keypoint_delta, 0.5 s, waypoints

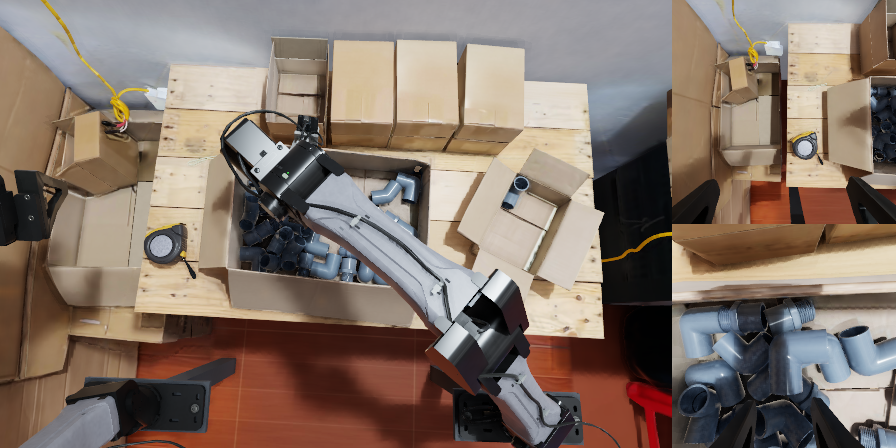R -59 685 194, -4 97 25, 99 8 -13, 41. L -349 451 136, 1 86 50, 100 0 -3, 92. Camera 753, 0 98 21, 100 0 0

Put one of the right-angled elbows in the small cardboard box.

R499531507504500500496499502 L500500500
